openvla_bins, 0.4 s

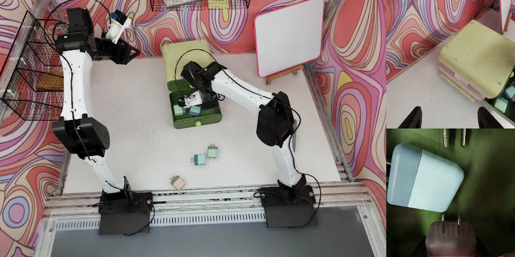R 65 -103 971, 11 21 97, -17 -96 22, 41. L -215 -278 826, 56 -24 79, 74 57 -35, 60. Camera 933, -2 -47 -88

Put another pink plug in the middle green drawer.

129 129 134 128 129 129 68 128 128 128 128 128 128 160
